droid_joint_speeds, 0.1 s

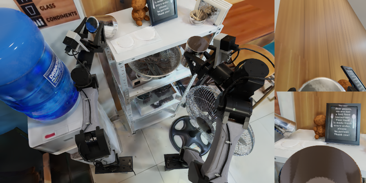R joints -21 66 101 -29 -54 4, 290 -158 65, 83 55 7, 55 -83 0, 63. L joints 10 90 86 59 28 -30, 410 187 101, 59 -38 71, -50 -87 -5, 64. Camera -83 47 458, 50 0 -87, -5 -100 -2

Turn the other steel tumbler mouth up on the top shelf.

[0.00, 0.00, 0.00, 0.00, 0.00, 0.00, 0.76, 0.00, 0.02, 0.01, 0.02, -0.01, -0.01, 0.34]
